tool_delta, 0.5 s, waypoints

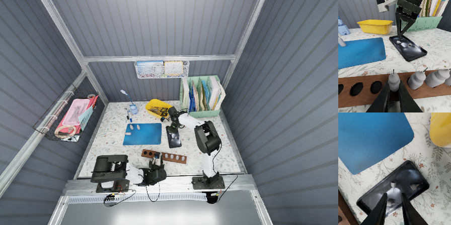R 7 832 495, -26 96 13, 50 1 87, 27. L -73 855 299, 23 35 91, 97 0 -24, 19. Camera 892, -1 77 63, 100 1 0

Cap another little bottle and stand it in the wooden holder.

R500500500500500500501 L498502502500499500495
